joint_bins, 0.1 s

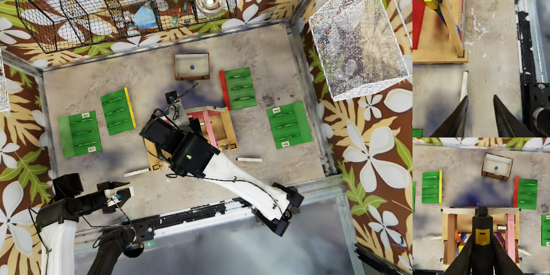R joints 45 115 124 -78 18 40, 351 -20 246, 45 1 -89, 4 -100 1, 28. L joints 11 71 46 -70 37 100, 180 235 117, 4 -60 -80, -100 -5 -1, 42. Camera 248 -70 867, 8 -2 -100, -21 -98 0

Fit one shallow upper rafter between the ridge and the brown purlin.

128 128 128 128 128 128 0 130 138 130 134 128 132 114
